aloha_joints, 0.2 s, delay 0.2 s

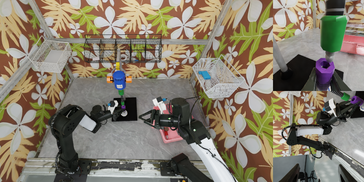R joints 24 46 58 -42 -48 53, 160 -97 313, 21 91 -35, 14 -38 -91, 65. L joints -25 111 31 75 36 3, 345 33 110, 48 -87 -7, -88 -48 1, 25. Camera -127 -66 871, 64 1 -77, 2 -100 0
[-0.440, 1.939, 0.549, 1.311, 0.623, 0.048, 0.26, 0.425, 0.805, 1.009, -0.732, -0.834, 0.919, 0.69]

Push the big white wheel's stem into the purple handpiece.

[-0.425, 1.935, 0.551, 1.317, 0.684, 0.046, 0.13, 0.425, 0.805, 1.009, -0.732, -0.834, 0.919, 0.69]
